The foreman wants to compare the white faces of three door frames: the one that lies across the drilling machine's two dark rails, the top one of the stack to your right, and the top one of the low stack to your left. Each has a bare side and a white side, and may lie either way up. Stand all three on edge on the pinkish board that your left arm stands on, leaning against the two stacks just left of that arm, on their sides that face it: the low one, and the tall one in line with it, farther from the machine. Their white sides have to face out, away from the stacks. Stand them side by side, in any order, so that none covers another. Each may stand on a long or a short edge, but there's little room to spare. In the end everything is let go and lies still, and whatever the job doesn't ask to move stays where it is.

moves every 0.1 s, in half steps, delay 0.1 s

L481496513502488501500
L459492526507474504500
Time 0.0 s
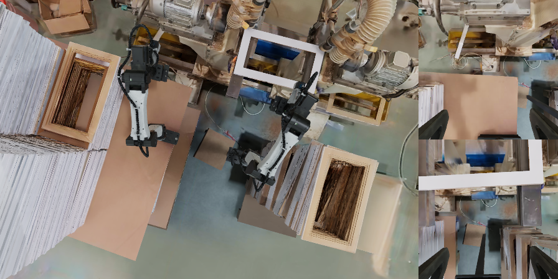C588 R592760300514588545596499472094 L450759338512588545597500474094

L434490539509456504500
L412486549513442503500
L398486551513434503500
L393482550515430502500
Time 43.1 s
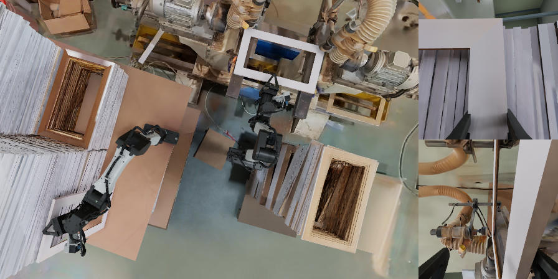C588 R586792340526502597502600498093 L352736171409513461484401504037

R499548521482494509500 L492530500499502496490
R496550507484494509500 L495528497
R496548499488494508500 L496528495
R493550496488494508500 L496528495
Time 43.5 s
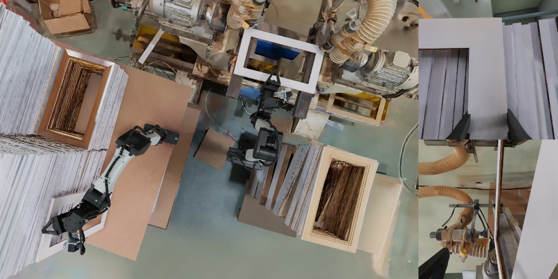C588 R587791343526502597502600497093 L351737171409512461485401505037

R493550496488494508500 L496528495
R493550496488494508500 L496528495
R495550495488494508500 L494528493
R495550495488494508500 L494526493
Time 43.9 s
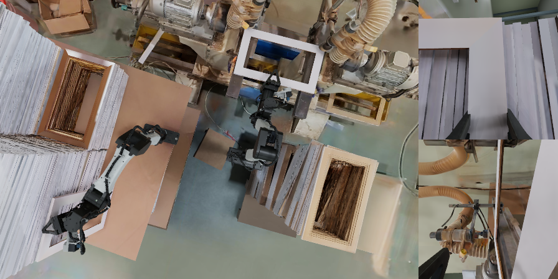C588 R587792343526503597502600497093 L352737171409512461485401505037

R492544494489494507500 L494526493
R492536494491494505500 L494526493
R492536494491494505500 L494526493
R492536494491494505500 L496526493
R492536494491494505500 L496526493
R492536494491494505500 L496526493
R492536494491494505500 L496526493
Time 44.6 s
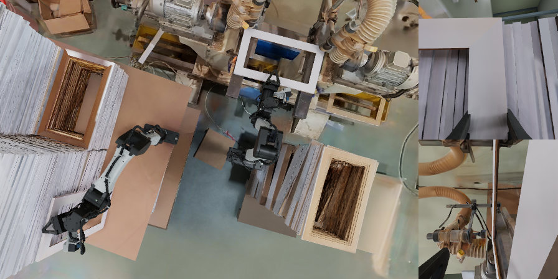C588 R587793343526504597501600495093 L351737171409512461485401506037

R492532494491494505500 L496526493
R494522493493494504500 L496524493503500495490
R495512495497494503500 L496524493503500495490
R493510498497494503500 L496524493503500495490
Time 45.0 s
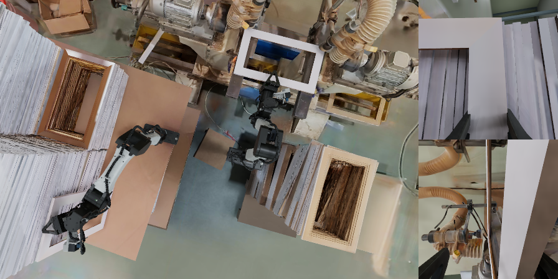C588 R587796342525507597499600493093 L351737171409511461485401506037

R493510498 L496524493503500495490
R493510498 L496524493503500495490
R493510498 L496524493503500495490
R493510498 L496524493503500495490
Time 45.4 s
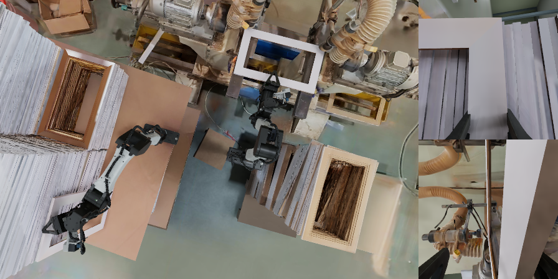C588 R587796342524507597499600493093 L351737171409511461485401506037

R493510498 L496524493503500495490
R493510498 L496524493503500495490
R493510498 L496524493503500495490
R493510498 L496524493503500495490
R495508497 L496524493503500495490
R498506499 L496524493503500495490
R498504499 L496524493503500495490
R500504500 L496524493503500495490
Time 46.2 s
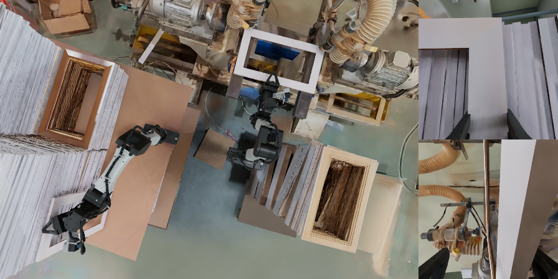C588 R586797342523508597499600492093 L351737171409511461485401506037

L496524493503500495490
L496524493503500495490
L496524493503500495490
L496524493503500495490
L496522495503500495490
L496522495505500495490
L496524495505500495490
L496524495505500495490
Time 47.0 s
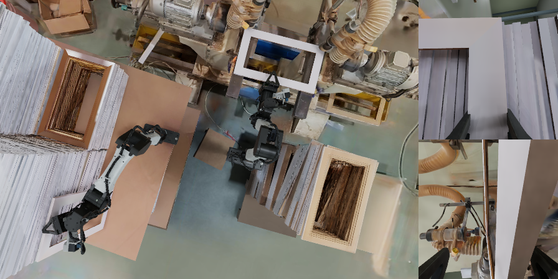C588 R586797342523508597498600492093 L351737171409511461485401506037

L496522495505500495490
L496522495505500495490
R500498500499500498460 L496522495505500495540
R500498500499500498460 L496522495505500495540
R500498500502500499460 L496522495505500495540
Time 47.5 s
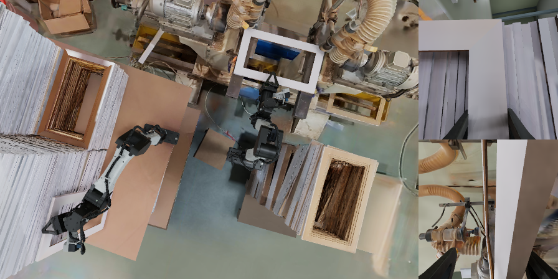C588 R586798342523509597498600491055 L352740170409513460483402506074

R500496500502500499460 L495502505504502499511
R500496500502500499460 L497496511504502501507
R500490500504500499473 L495492514
R501488502504502499488 L496490516
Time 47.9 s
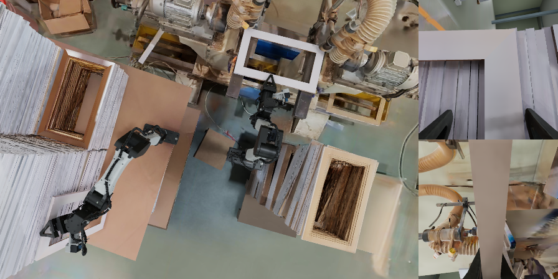C588 R586798342523510597499600490013 L352741168410514460482402506084

R500496500502502501489 L496490516
R500496500502502501489 L496490516
R500496500502502501489 L496490516
R497490482495502504490 L510490520504504501510
R492486463489502505490 L523490523502508501510
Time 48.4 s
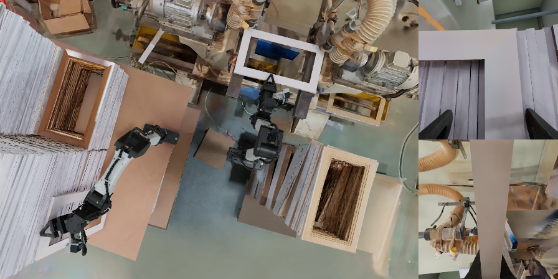C588 R586798342523509597500600491012 L352742168410514460482402506088

R486478440483502507490 L547490527504508501506
R482478426479502508490 L568486529508506500500
R480444420485502506490 L591482531510504497500
R482404420493502504490 L610466522506500500500
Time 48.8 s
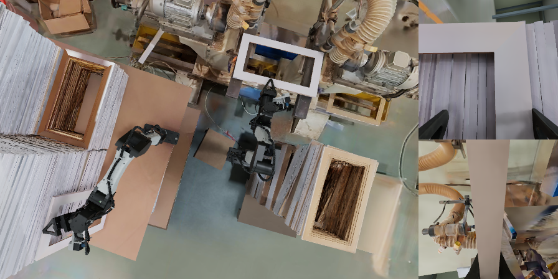C588 R584792332522516596498599484012 L356743170408515464482402506094

R482356420504502499490 L598450571509500502500
R483314424517502495490 L574434619511500503500
R462292421530490481490 L553422658510502506500
R441284412539478469490 L542410671506502507500
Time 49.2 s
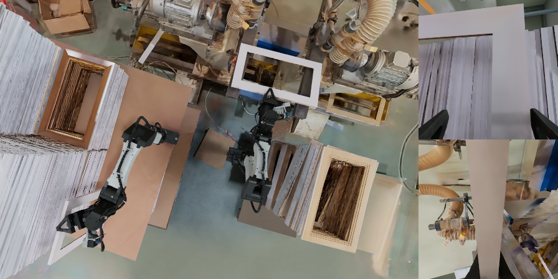C588 R580778318522522595495597478012 L368739180408516464481402504094

R423304413544468455490 L542418669506502509500
R411326425545462444490 L540434663511500509500
R407334447551460436490 L543450660515500508500
R410330458562460431490 L548456655517500508500
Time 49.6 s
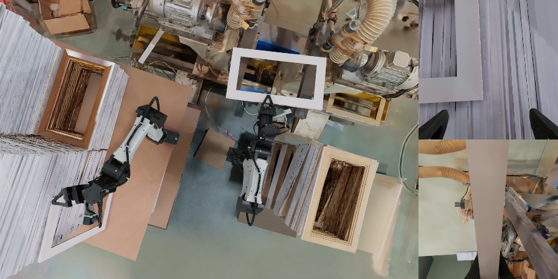C588 R570763307508511599514598488012 L371727208405511471486401509094

R413326463568464430490 L553460651515502510500
R415318463576464428490 L557464650515502510500
R413310461584464429490 L555472651515508510500
R413304461589464430490 L551476650515512510500
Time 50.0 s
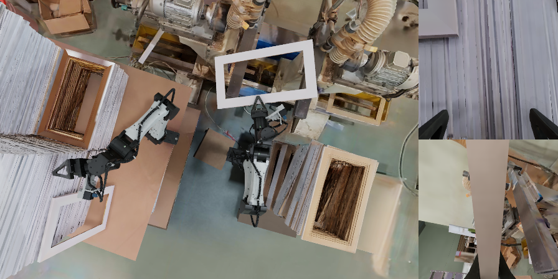C588 R560759307491505599536593499012 L375720231402506479492401510094

R410306466591464432490 L529476645516522512500
R407310471592464434490 L509476641516528512500
R402322489588462435490 L504478636517530510500
R399330502587460437490 L503482626516528506500
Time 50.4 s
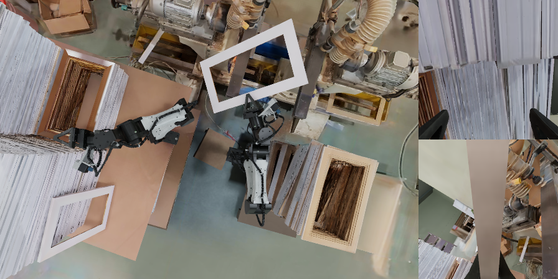C588 R545752309465494594558577526012 L375716265400501510500400510094

R393340517587458439490 L524480618516524506500
R389348526586456443490 L536476610519520507500
R382362532587454447490 L552474602519520507500
R379366537592452450490 L564470592521518507500
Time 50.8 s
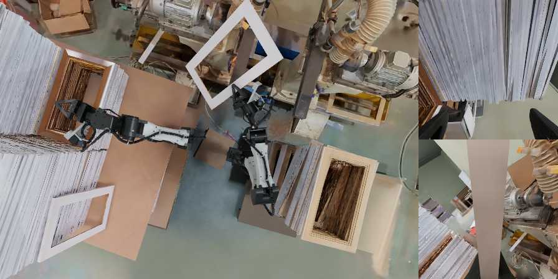C588 R528753321441500581565559547012 L379717294408502540502400508094

R377378544595450453490 L581464577523518508500
R376390548596448457490 L591460569524518506500
R373406551596448464490 L598464554526518503500
R371418552597446468490 L599462546525516501500
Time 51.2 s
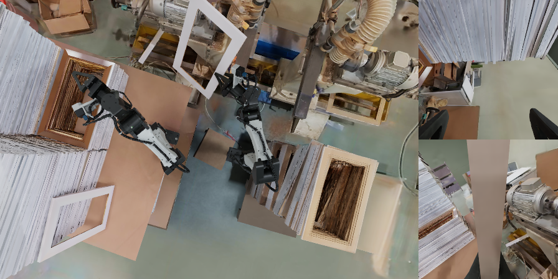C588 R509757335421504561558536573012 L396717318424499564505400505094

R369436550596444472490 L601466535524516498500
R369452552595444476490 L601468529523516494500
R390454536587452485490 L602472524520514490500
R411454522578458491490 L601480522518512489500
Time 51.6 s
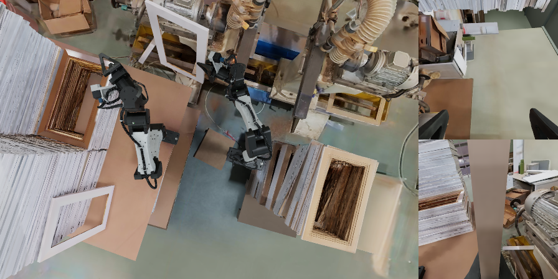C588 R490766348408506538539512591012 L420714332443495582506400498094

R450438505562474500490 L604484515513510488500
R475424500551488505490 L602484508513508486500
R488424495541494505490 L602484495510508485500
R491430496535496505490 L603484489510506483500
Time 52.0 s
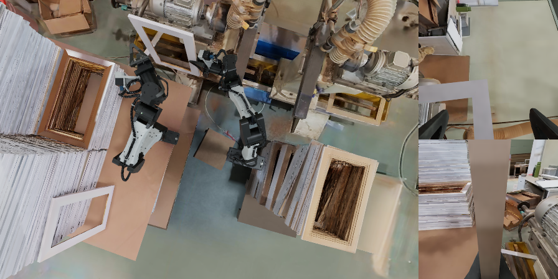C588 R485770350405507531531502595012 L446715340460495592504400496094

R491438496529496507490 L576484482509502481500
R489446497524496506490 L548482479507496481500
R489454499522496504490 L504480478506492484500
R489462499518496504490 L477476475507492486500
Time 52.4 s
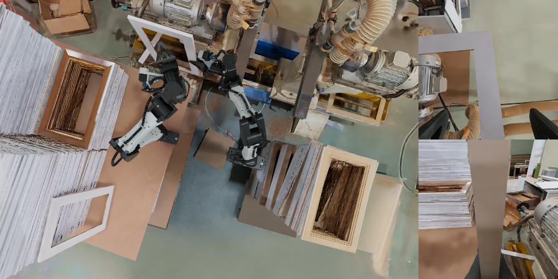C588 R485770350405507531531501595012 L464718341468496595503400497094

R489460499518496504490 L460470476508490485500
R491454496520496505490 L458470476508490485500
R491446496524496506490 L458470476508490485500
R491442496526496505490 L460472476507492488500
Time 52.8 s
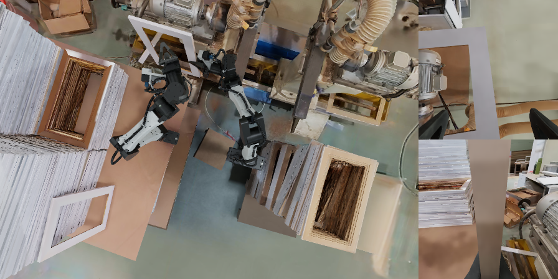C588 R485773350405509530531504595012 L465718341468496595503400497094

R491442496526496505490 L461472477507492488500
R491442496524496506490 L461472477507492488500
R491442496525496508490 L461474477507492488500
R489440497527496507490 L461474477507492488500
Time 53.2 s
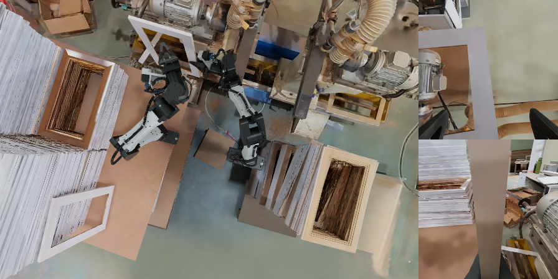C588 R485773350405510530531504595012 L465718341468496595502400497094

R489440497527496507490 L461474477505492488500
R491440496527496507490 L461474477505492488500
R491440496527496507490 L461474477505492488500
R489440497527496507490 L461474477505492488500
R491440496527496507490 L461474477505492488500
R489440497527496507490 L461474477505492488500
R491440496527496507490 L463476479506492490500
R491440498527496507490 L472482483504494493500
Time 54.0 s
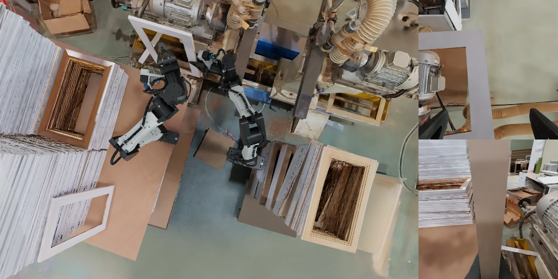C588 R485773350405510530531504595012 L463715339466495594499400495094

R491440496527496507490 L485494492
R489440497527496507490 L496500499
R489440497527496507490
R489440497527496507490
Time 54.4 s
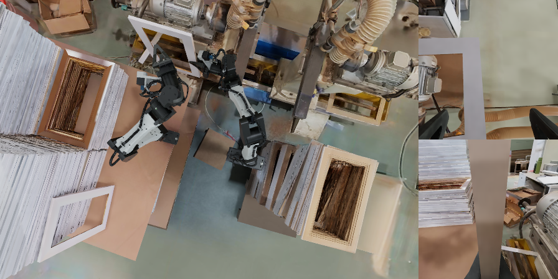C588 R485773350405510530531504595012 L461714338465495594497400494094

R491440498527496507490
R491440498527496507490
R491440498527496507490
R500500500500500500490 L500500500
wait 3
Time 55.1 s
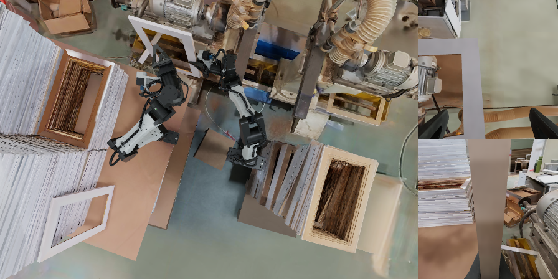C588 R485774350405511530531506595012 L461714338465495593497400494094

R500494500
R500492500
R500492500
R500492500
R500492500
R500494500
R500492500
R500494500
R500494500
R500492500
R500492500
R500494500
R500494500
R500494500
R500494500
R500494500
R500494500
R500494500
R500494500
R500494500
R500494500
hold
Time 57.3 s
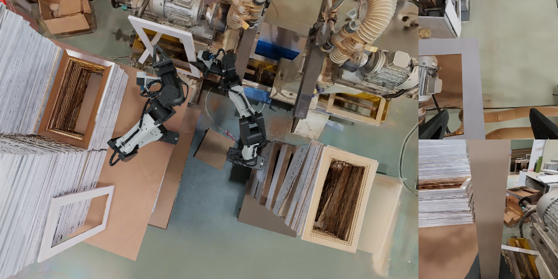C588 R485773350405510530531505595012 L461714338465495593498400494094

hold
hold
hold
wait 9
L502530562484504496486
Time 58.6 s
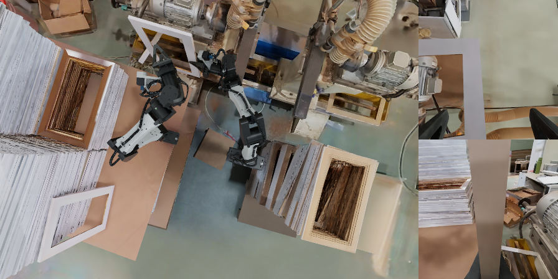C588 R485773350405510530531504595012 L461714338465495593498400494094

L504560621469508492486
L506550631475510490492
L531548616482520495500
L538536581489524497500
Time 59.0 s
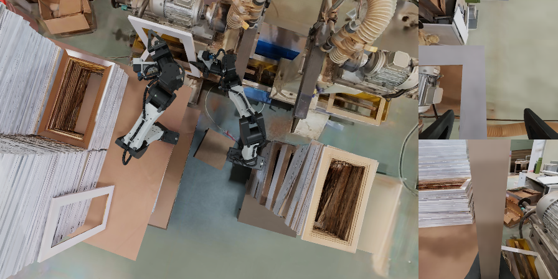C588 R485773350405510530531504595012 L458721356461507592496400505081

L520500552502518493500
L505488534506510492500
L507494525505506495500
L506496515503504495500
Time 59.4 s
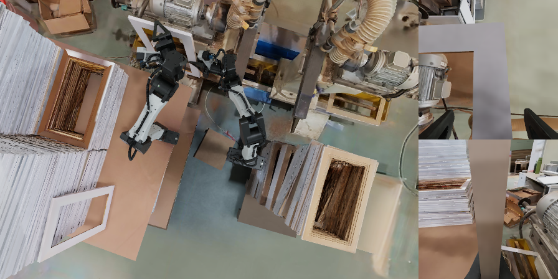C588 R485773350405510530531504595012 L460723362466510593495400509081

L502494508503500497500
L501490502505500496500
L499492502
L499492502
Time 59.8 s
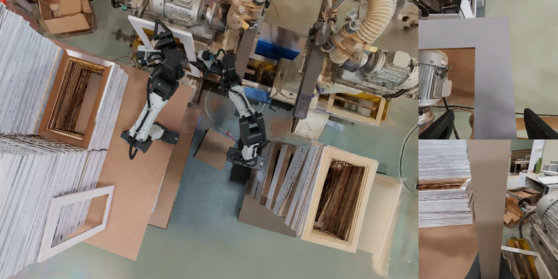C588 R485773350405510530531504595012 L460723363466510594495401509081

L499492502
L499492502
L499492502
L499492502
L501492502
L502492501
L502496501
L502496501
hold
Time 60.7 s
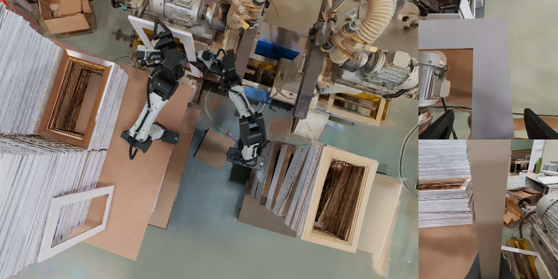C588 R485773350405510530531504595012 L460722363466509594494400508081

hold
hold
L502498501502500499460
L502498501502500499460
L502500501500500500460
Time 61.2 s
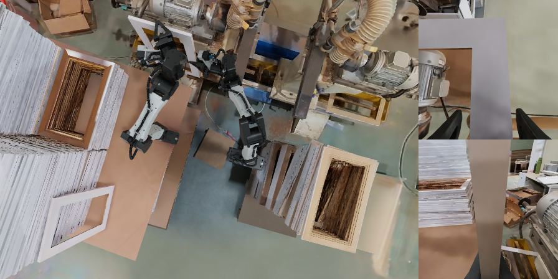C588 R485773350405510530531504595012 L460722363466509594494400507042

L502502499500500500460
L502506499498502501464
L502504499498502501464
L502504499498502501464
